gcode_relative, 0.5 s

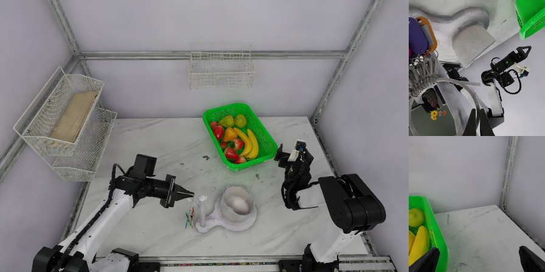R 424 -325 153, 95 -30 -6, -30 -95 3, 92. L 205 99 192, 5 -88 -48, 84 -22 50, 4. Camera -127 58 889, 65 -1 -76, -1 -100 0

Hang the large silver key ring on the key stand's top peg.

T2 G91 G1 X-0.2 Y-0.2 Z0.0 A-0.3 B0.4 C0.1 S0.0
